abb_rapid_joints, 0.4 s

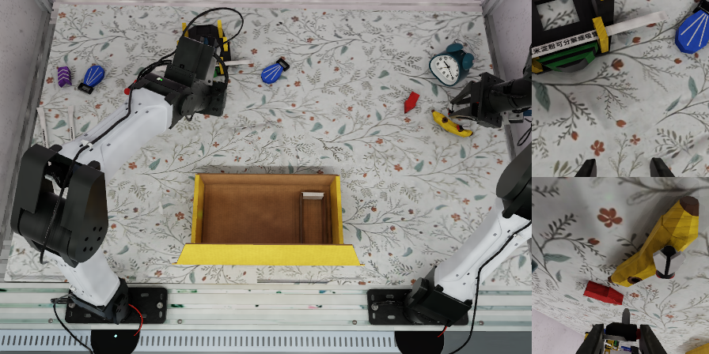R joints -26 126 103 -67 -29 72, 419 -414 72, 23 43 -87, -97 16 -17, 29. L joints -23 110 78 -28 -1 -10, 437 124 89, 50 -18 -85, -23 -97 7, 36. Camera -6 11 867, 31 -1 -95, 1 -100 1
T_ROB_R: MoveAbsJ [-25.7,125.9,103.0,-66.9,-29.3,71.5], vmax, fine, tool0;
T_ROB_R: g_MoveTo 29.0;
T_ROB_L: MoveAbsJ [-23.0,109.5,78.1,-27.6,-1.3,-10.3], vmax, fine, tool0;
T_ROB_L: g_MoveTo 35.7;

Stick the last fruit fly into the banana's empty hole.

T_ROB_R: MoveAbsJ [-26.3,126.4,103.8,-68.1,-29.6,72.5], vmax, fine, tool0;
T_ROB_R: g_MoveTo 27.3;
